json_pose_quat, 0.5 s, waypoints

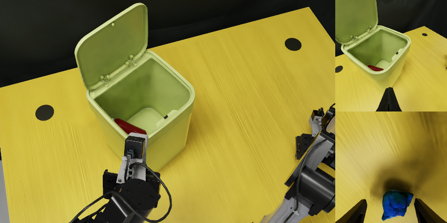R 189 -498 27, 6 -1 -100, -44 -90 -1, 71. L 206 -9 356, 79 -44 -42, -49 -87 -1, 0. Camera -80 32 1054, 46 -16 -87, -32 -95 0
{"right": {"position": [0.189, -0.498, 0.027], "rotation": [0.001, 0.973, -0.228, 0.030], "gripper": 0.071}, "left": {"position": [0.206, -0.009, 0.356], "rotation": [0.130, 0.816, -0.215, 0.521], "gripper": 0.000}}

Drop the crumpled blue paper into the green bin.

{"right": {"position": [0.184, -0.499, 0.019], "rotation": [0.003, 0.972, -0.234, 0.032], "gripper": 0.056}, "left": {"position": [0.207, -0.009, 0.357]}}
